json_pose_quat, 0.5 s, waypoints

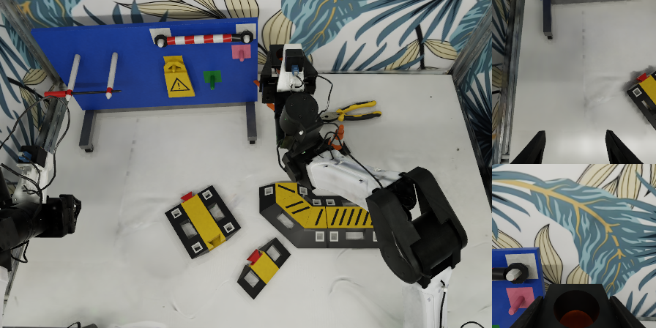R 555 -67 274, 99 3 14, 3 -100 -3, 62. L 252 356 218, 57 -1 -82, -1 -100 0, 57. Camera -10 -2 861, 48 2 -88, 1 -100 -2
{"right": {"position": [0.555, -0.067, 0.274], "rotation": [0.022, -0.654, 0.001, -0.756], "gripper": 0.062}, "left": {"position": [0.252, 0.356, 0.218], "rotation": [0.003, 0.954, -0.004, 0.300], "gripper": 0.057}}

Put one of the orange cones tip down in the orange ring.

{"right": {"position": [0.556, -0.060, 0.247], "rotation": [0.018, -0.642, -0.011, -0.766], "gripper": 0.051}, "left": {"gripper": 0.058}}
